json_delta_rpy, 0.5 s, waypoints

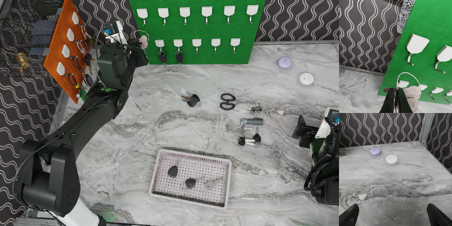R 364 -343 88, 93 -16 -33, -18 -98 -4, 90. L 542 210 263, 97 -8 -23, 0 -95 32, 5. Camera -3 -1 868, 44 13 -89, 7 -99 -11

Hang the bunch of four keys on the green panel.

{"right": {"position": {"x": 0.1, "y": 0.0, "z": 0.2}}, "left": {"position": {"x": 1.7, "y": -4.4, "z": 36.1}, "rotation": {"roll": -1.1, "pitch": -5.7, "yaw": -1.1}, "grip": 0.00}}
